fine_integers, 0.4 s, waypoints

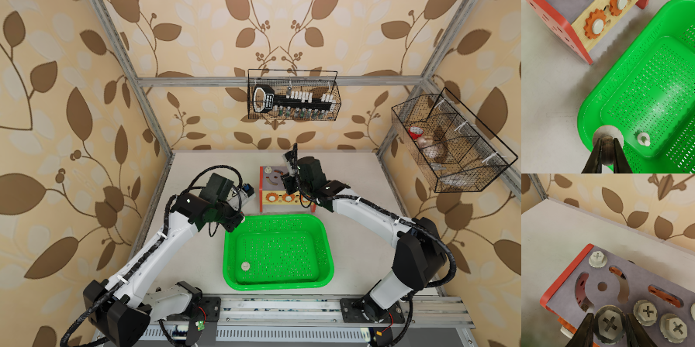R 414 -28 214, 72 41 -55, 49 -87 0, 30. L 243 140 209, 35 -38 -85, -75 -67 -1, 11. Camera -112 57 875, 63 2 -77, 1 -100 -1
41403,-2825,21374,-24866,-6520,-13328,3007,24341,14035,20917,25875,-11602,7280,1109

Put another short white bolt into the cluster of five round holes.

41536,-2947,20488,-25154,-6653,-13019,0,24329,14040,20908,25860,-11602,7278,0
